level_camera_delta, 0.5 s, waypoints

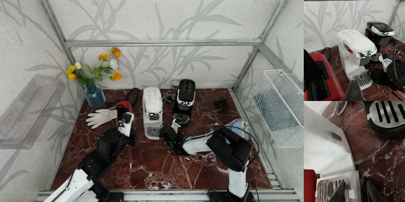R 70 835 468, -21 61 77, 79 57 -24, 32. L -86 599 370, 40 27 88, 91 1 -42, 0. Camera 861, -1 76 65, 100 1 0

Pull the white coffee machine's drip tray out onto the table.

R496469498495499498499 L500500500500499500500
